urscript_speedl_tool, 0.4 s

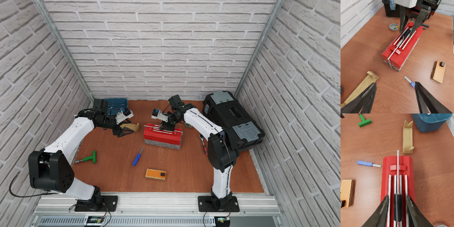R -45 720 494, -61 78 13, 19 -1 98, 33. L -219 682 465, 69 67 26, 35 0 -94, 64. Camera 886, 0 77 64, 100 -1 0

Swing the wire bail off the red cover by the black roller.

speedl(in_tool([0.000, -0.004, 0.002, 0.00, 0.00, 0.00]), a=5) # right
rq_move(161) # right
speedl(in_tool([0.000, 0.000, 0.000, 0.00, 0.00, 0.00]), a=5) # left
rq_move(71) # left
